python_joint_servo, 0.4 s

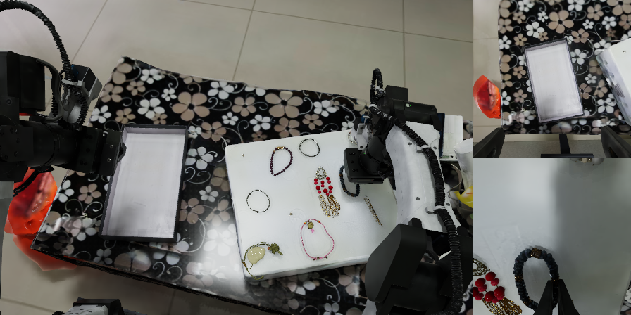R joints 1 122 111 -79 0 -12, 411 -220 117, -1 0 -100, 22 -98 0, 6. L joints 13 76 99 -84 6 12, 274 274 322, 49 1 -87, -1 -100 -2, 94. Camera 63 -19 812, 44 10 -89, 22 -97 0
right.servo_j([0.019, 2.134, 1.934, -1.379, -0.005, -0.201])
right.gripper.move(0.006)
left.servo_j([0.224, 1.333, 1.731, -1.466, 0.103, 0.215])
left.gripper.move(0.094)

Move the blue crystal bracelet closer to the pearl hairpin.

right.servo_j([0.001, 2.077, 1.849, -1.315, -0.003, -0.215])
right.gripper.move(0.000)
